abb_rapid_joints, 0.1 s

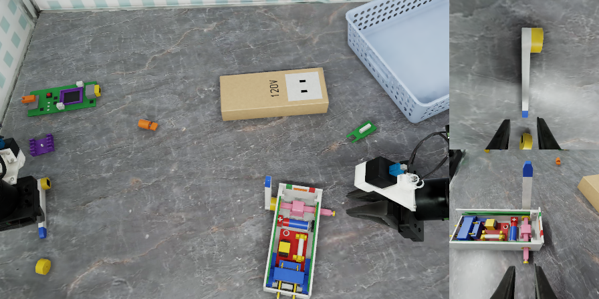R joints 10 83 32 -13 -54 -61, 239 -128 82, 12 83 -54, 99 -13 1, 21. L joints 27 85 47 -50 0 12, 213 410 53, 4 1 -100, 28 -96 0, 29. Camera -1 5 713, 47 11 -88, 6 -99 -9
T_ROB_R: MoveAbsJ [9.9,83.4,32.2,-13.4,-54.0,-60.6], vmax, fine, tool0;
T_ROB_R: g_MoveTo 20.5;
T_ROB_L: MoveAbsJ [26.5,84.9,47.5,-50.0,0.5,12.0], vmax, fine, tool0;
T_ROB_L: g_MoveTo 28.7;

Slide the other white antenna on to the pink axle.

T_ROB_R: g_MoveTo 22.0;
T_ROB_L: MoveAbsJ [26.3,86.5,45.9,-47.0,0.8,11.9], vmax, fine, tool0;
T_ROB_L: g_MoveTo 28.4;
